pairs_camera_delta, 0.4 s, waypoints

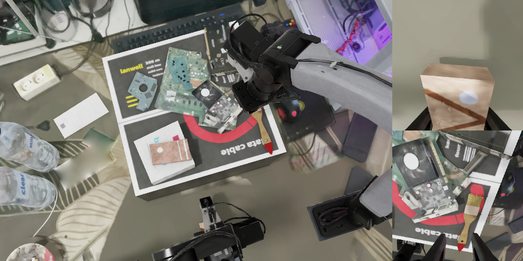R 127 -70 785, -6 20 98, 88 -45 15, 34. L 50 308 957, -3 27 96, 96 -25 10, 58. Camera 1038, 0 -26 -97

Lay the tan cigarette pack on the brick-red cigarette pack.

R: position x=+0 y=+0 z=+0 rotation rx=+0.1 ry=-0.1 rz=+0.0 grip=-1 | L: position x=-20 y=-53 z=-114 rotation rx=+5.4 ry=+8.6 rz=+25.1 grip=-3
